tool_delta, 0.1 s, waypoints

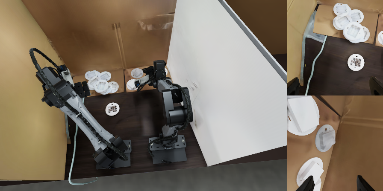R -7 801 593, -46 59 66, -33 -81 49, 59. L -321 610 357, -19 82 54, 94 0 33, 93. Camera 923, -2 88 48, 100 3 0

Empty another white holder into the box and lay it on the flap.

R499507498497500499501 L500500500501500500500
